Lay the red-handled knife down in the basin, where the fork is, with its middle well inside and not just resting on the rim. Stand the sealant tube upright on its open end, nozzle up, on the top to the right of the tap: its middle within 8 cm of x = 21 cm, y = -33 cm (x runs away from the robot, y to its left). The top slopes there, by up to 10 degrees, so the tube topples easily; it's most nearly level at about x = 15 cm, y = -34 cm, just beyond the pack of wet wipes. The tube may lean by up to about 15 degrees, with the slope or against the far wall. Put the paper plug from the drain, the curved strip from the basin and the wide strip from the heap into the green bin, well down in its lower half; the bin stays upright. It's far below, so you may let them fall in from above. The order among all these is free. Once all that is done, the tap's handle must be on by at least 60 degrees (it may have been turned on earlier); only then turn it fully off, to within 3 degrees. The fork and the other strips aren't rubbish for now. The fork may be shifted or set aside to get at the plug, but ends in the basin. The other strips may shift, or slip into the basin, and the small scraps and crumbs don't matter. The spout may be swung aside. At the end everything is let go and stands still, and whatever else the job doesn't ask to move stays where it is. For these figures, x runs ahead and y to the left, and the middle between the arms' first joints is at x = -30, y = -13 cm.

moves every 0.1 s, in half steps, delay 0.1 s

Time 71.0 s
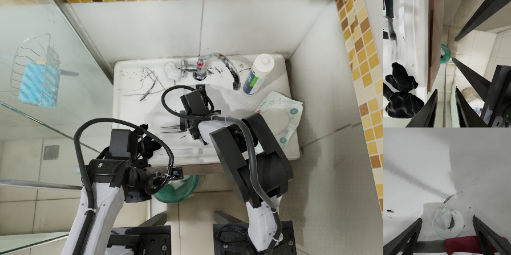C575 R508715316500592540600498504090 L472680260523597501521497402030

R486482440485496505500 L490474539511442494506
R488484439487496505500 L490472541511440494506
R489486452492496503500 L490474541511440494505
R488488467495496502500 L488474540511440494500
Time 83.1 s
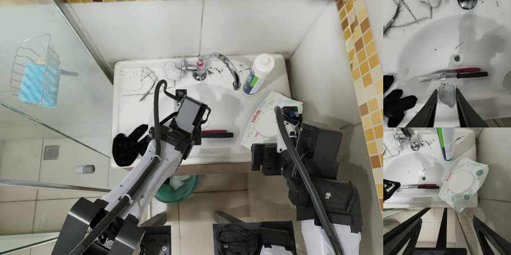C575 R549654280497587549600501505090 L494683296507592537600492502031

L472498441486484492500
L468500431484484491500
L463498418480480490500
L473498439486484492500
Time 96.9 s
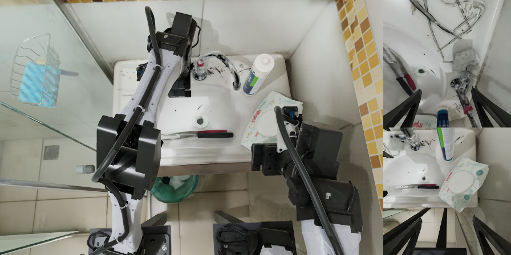C575 R549654280497587549600501505090 L492678335506598520498480598088

L504508502
L506502507
L505494509
L503492508
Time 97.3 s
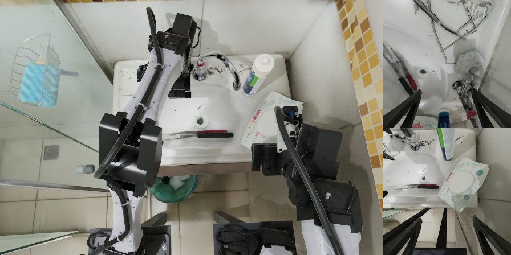C575 R549654280497587549600501505090 L492680335506598517498483598088

L505492509
L503492508
L503492508
L502494505
L502496505
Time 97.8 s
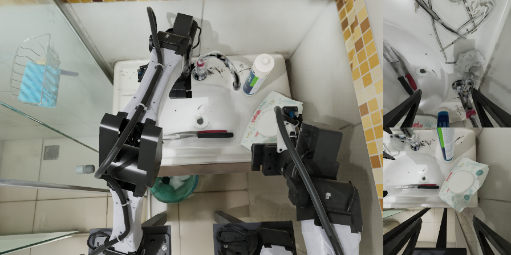C575 R549654280497587549600501505090 L493679335506598518496482598088

L499498502
hold
hold
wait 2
L500502496498500504500
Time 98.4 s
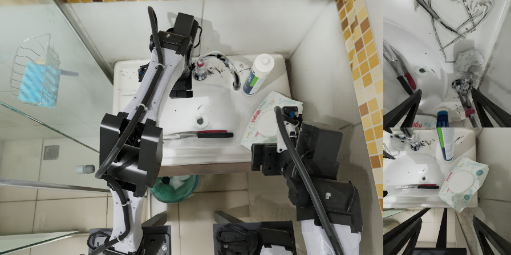C575 R549654280497587549600501505090 L493679335506598518496482598088

L504504491497500503500
L506506485495500502500
L505508483493500501500
L502510479493500501500
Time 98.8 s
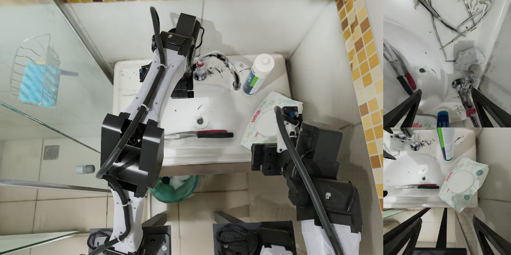C575 R549654280497587549600501505090 L494679334505598518496482598088

L499512476490498502500
L500518474490498502500
L498522473490500502500
L498530473490500502500
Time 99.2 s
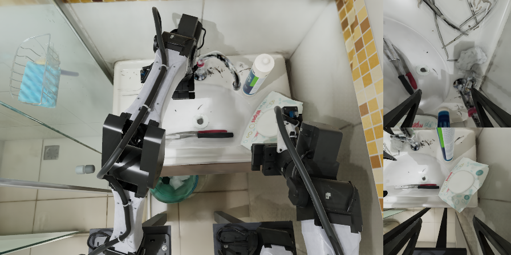C575 R549654280497587549600501505090 L495679334504598517496483598088

L498536473488500502500
L497534471488500502500
L495536474489500500500
L497540475489500500500
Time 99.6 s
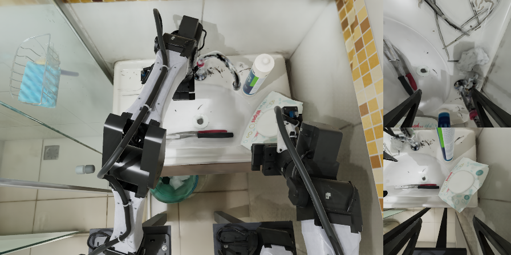C575 R549654280497587549600501505090 L495680334503598517496483598088

L495536474489500500500
L495538476489500500500
L497542477488500502500
L497540477487500501500
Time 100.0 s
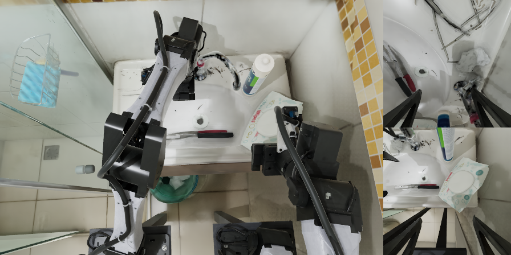C575 R549654280497587549600501505090 L495682334504598519496482598088

L495540476487500501500
L495540476487500501500
L495540476487500501500
L495540476487500501500
L495540476487500501500
L495540476487500501500
L496536479488500502500
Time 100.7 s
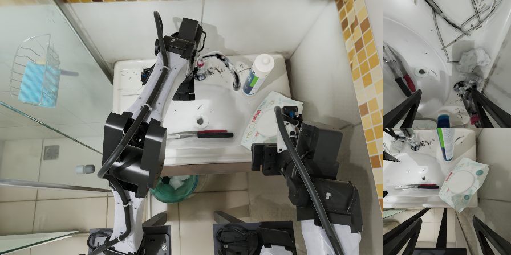C575 R549654280497587549600501505090 L495682334504598518496482598088

L496530483489500500500
L496526483491500501500
L497520486494500500500
L498514490
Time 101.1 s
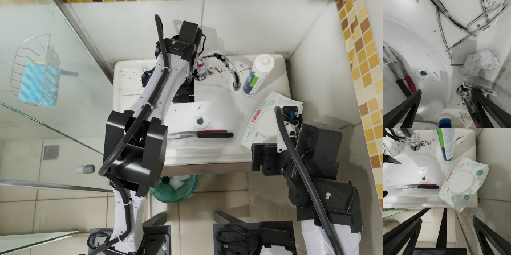C575 R549654280497587549600501505090 L494686332503599515496485599088

L500500500
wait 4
L501488503503500499500
L502478505505500498500
L502462505510500498500
L501448507512500496500
L500430504515500495500
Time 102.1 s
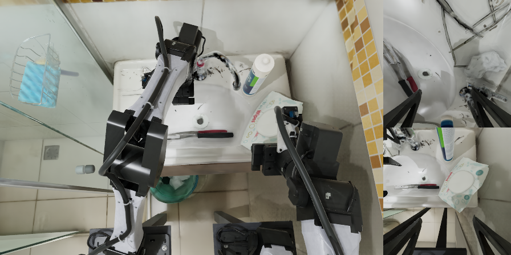C575 R549654280497587549600501505090 L494686331503599514496486599088

L501410507521500496500
L500392496526502494500
L499374487533502494500
L502382496531502493500
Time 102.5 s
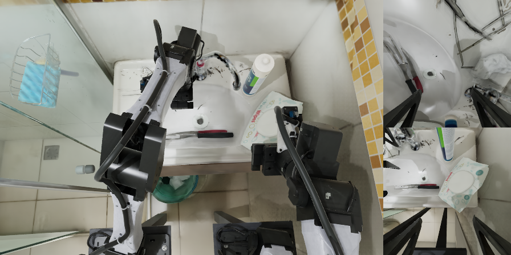C575 R549654280497587549600501505090 L493684327503599513496487599088

L504402510526500494500
L507428516521500496500
L507438516519500497500
L508436516520502498500
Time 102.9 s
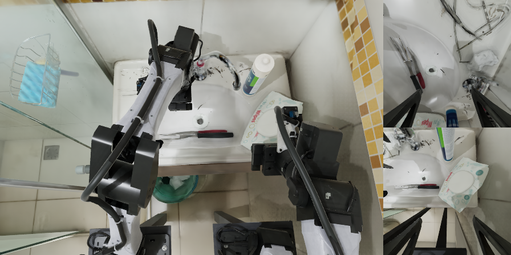C575 R549654280497587549600501505090 L493679325505598517496483599088

L508436518520502498500
L507440516519500497500
L502452512513500499500
L499472508509500499500
